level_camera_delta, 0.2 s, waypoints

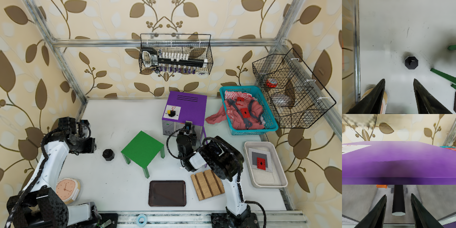R 88 829 563, 19 18 97, 98 0 -19, 46. L -401 760 416, 0 92 38, 100 -1 2, 55. Camera 907, -1 78 63, 100 1 0

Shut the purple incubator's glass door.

R501508483495501499501 L500500500500500500501
